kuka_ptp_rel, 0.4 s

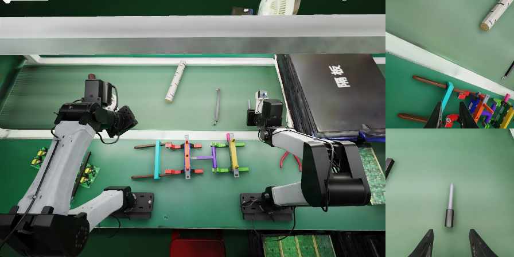R joints 2 92 33 14 1 1, 382 -261 53, 72 1 -70, 1 -100 0, 46. L joints 0 72 63 -62 11 -31, 268 239 179, 32 -19 -93, 44 -84 32, 23. Camera 3 5 773, 38 2 -92, 1 -100 -2

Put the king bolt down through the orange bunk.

R: PTP_REL {A1 1.10, A2 6.01, A3 0.02, A4 7.58, A5 2.50, A6 2.70}
R: GRIP(34.0)
L: GRIP(24.1)
